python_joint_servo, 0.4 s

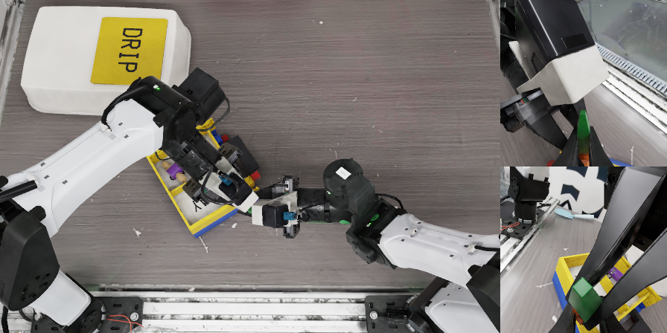R joints 43 83 22 42 -41 -36, 177 11 132, 8 97 -24, 92 2 39, 22. L joints -37 100 79 -71 54 102, 167 12 171, -50 -63 -59, -72 68 -12, 11. Camera -8 -7 851, 33 1 -94, 0 -100 -2
right.servo_j([0.747, 1.456, 0.382, 0.735, -0.716, -0.625])
right.gripper.move(0.022)
left.servo_j([-0.641, 1.749, 1.374, -1.243, 0.934, 1.776])
left.gripper.move(0.011)

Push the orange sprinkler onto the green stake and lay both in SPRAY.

right.servo_j([0.746, 1.467, 0.383, 0.755, -0.717, -0.621])
right.gripper.move(0.040)
left.servo_j([-0.639, 1.751, 1.375, -1.244, 0.932, 1.779])
left.gripper.move(0.000)
